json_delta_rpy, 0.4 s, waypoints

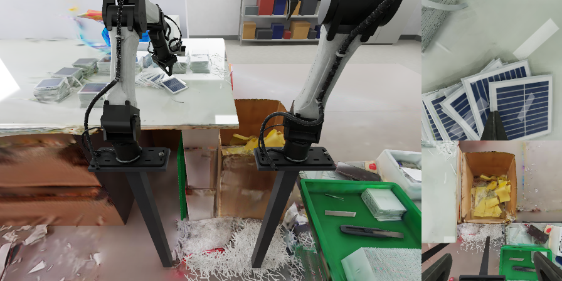R 272 -271 1104, 47 0 -88, 1 -100 1, 92. L 506 190 839, 25 -13 -96, -69 -72 -8, 0. Camera -413 4 1205, 77 0 -64, 0 -100 0

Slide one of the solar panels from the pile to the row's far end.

{"right": {"position": {"x": -0.1, "y": 0.0, "z": -0.1}, "grip": 0.99}, "left": {"position": {"x": 2.9, "y": -7.5, "z": -23.9}, "rotation": {"roll": 0.0, "pitch": 1.0, "yaw": -1.6}}}
